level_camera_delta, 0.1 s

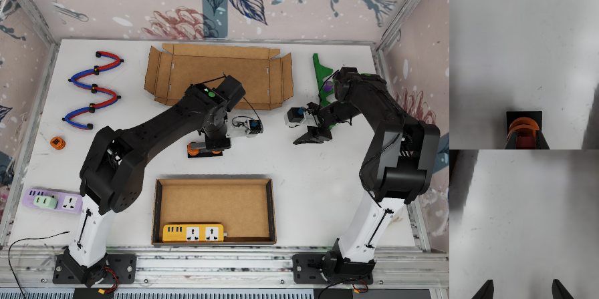R 223 782 375, -61 79 -7, -13 0 99, 51. L 13 796 349, 19 98 3, 9 1 -100, 16. Camera 847, 2 92 38, 100 -2 0

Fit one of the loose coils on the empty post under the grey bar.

R501497498499500500501 L505500498498497507494
